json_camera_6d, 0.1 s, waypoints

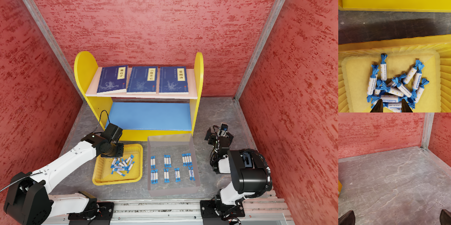R 281 106 908, 20 -59 78, 98 19 -10, 93. L -270 211 833, 1 37 93, 100 -2 0, 21. Camera 887, -1 -63 -77
{"right": {"position": [0.281, 0.106, 0.908], "rotation": [0.088, -0.781, -0.618, 0.976, 0.193, -0.105], "gripper": 0.093}, "left": {"position": [-0.270, 0.211, 0.833], "rotation": [-0.015, -0.928, 0.372, 1.000, -0.017, -0.003], "gripper": 0.021}}

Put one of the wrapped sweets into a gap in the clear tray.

{"right": {"position": [0.281, 0.106, 0.908], "rotation": [0.089, -0.781, -0.618, 0.976, 0.193, -0.104], "gripper": 0.093}, "left": {"position": [-0.280, 0.225, 0.862], "rotation": [-0.036, -0.928, 0.372, 0.999, -0.033, 0.016], "gripper": 0.021}}
